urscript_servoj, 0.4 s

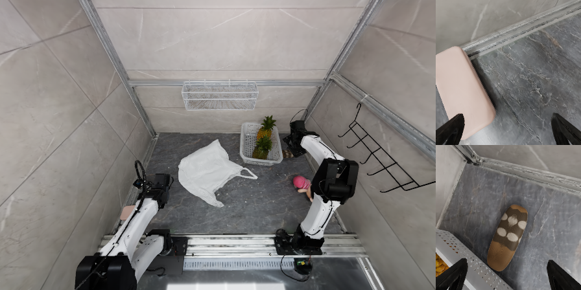R joints -6 116 96 -42 20 59, 489 -410 136, 40 -37 -84, -88 -39 -25, 86. L joints 1 59 29 -39 -37 -57, 205 403 90, 28 59 -76, 90 -44 -1, 93. Camera -50 64 802, 65 0 -76, 0 -100 0
servoj([-0.1020, 2.0254, 1.6818, -0.7335, 0.3458, 1.0229]) # right
rq_move(19) # right
servoj([0.0125, 1.0374, 0.5099, -0.6804, -0.6422, -0.9940]) # left
rq_move(0) # left

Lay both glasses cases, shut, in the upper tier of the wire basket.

servoj([-0.1627, 2.4865, 2.3717, -1.1984, 0.2727, 1.3622]) # right
rq_move(22) # right
servoj([0.0891, 1.0482, 0.5523, -0.9895, -0.6150, -1.4072]) # left
